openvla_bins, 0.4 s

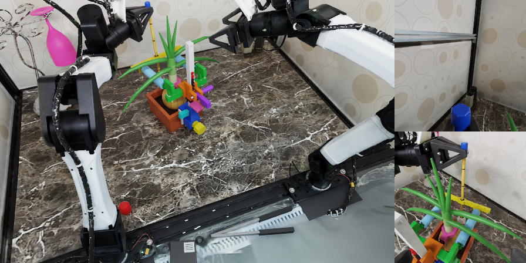R 63 -270 703, -86 -9 51, 41 -71 57, 94. L -144 -347 765, 65 -67 35, 75 48 -46, 14. Camera 730, 0 -62 -78

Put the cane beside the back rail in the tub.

127 130 127 128 128 128 254 128 129 133 126 130 128 0
